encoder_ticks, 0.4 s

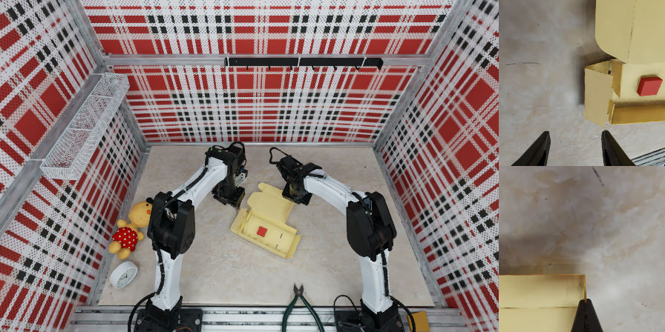R joints 29 123 97 -55 15 54, 411 -125 66, 26 -14 -95, -45 -89 1, 1. L joints -24 120 106 -77 6 4, 358 129 111, -7 -8 -99, -46 -88 10, 50. Camera -96 57 911, 62 1 -78, 1 -100 0
2378,3445,3153,1422,2217,2664,1,1772,3413,3253,1169,2112,2094,50

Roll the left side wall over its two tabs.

2378,3445,3153,1422,2217,2664,0,1768,3421,3213,1222,2111,2095,50
